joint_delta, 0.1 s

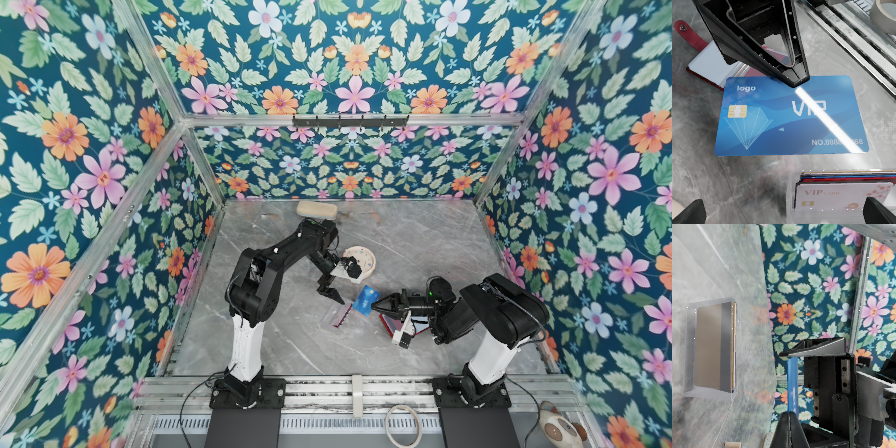R joints 24 101 14 79 -65 -96, 204 -54 123, 3 100 -7, 6 7 100, 1. L joints -28 118 90 -69 49 98, 262 23 119, -43 -62 -65, -83 56 2, 94. Camera -110 62 911, 62 0 -78, 0 -100 0

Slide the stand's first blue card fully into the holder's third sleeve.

R500502500501505499499 L500501500499501499501
